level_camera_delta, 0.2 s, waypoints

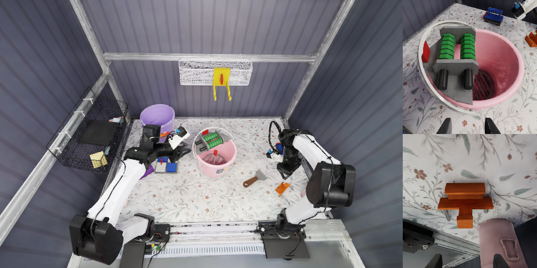R 429 746 370, 21 95 -23, 77 -1 64, 46. L -62 605 426, 75 50 43, 50 0 -87, 31. Camera 878, 1 76 64, 100 -1 0

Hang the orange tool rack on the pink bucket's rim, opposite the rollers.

R502506489497497500499 L500500500500500500501
